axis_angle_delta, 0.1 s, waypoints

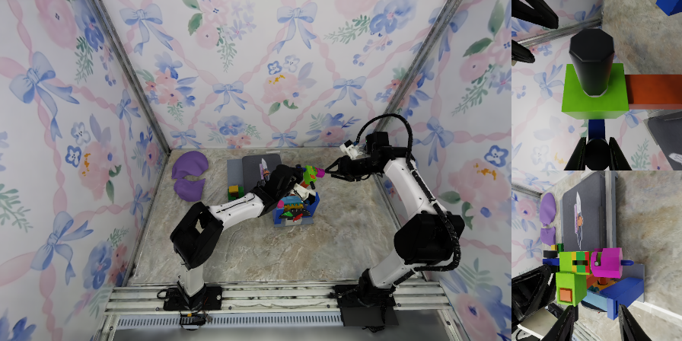R 383 -214 251, 33 65 -69, 5 -74 -67, 43. L 397 -94 235, 73 -62 -30, -4 39 -92, 21. Camera -116 85 900, 62 -1 -78, -1 -100 0

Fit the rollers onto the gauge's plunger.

right position: 0.0 0.0 0.1; rotation: -0.87 0.48 0.12 0.6; gripper: 4.3
left position: 0.2 0.4 0.2; rotation: 0.38 0.14 0.92 0.9; gripper: 1.0
